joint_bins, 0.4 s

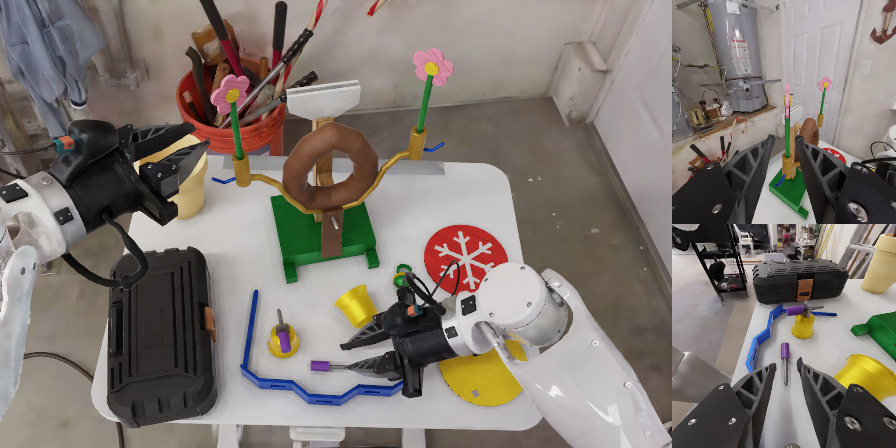R joints -80 -47 65 -101 6 16 68, 340 -61 42, 0 77 -64, 100 -1 -1, 25. L joints 80 -58 -96 -124 -34 50 -33, 471 123 336, 70 -69 -19, -70 -72 0, 30. Camera 7 -15 868, 56 -3 -83, -1 -100 3

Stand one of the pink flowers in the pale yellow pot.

128 128 128 128 128 128 128 74 114 143 140 136 108 125 135 89
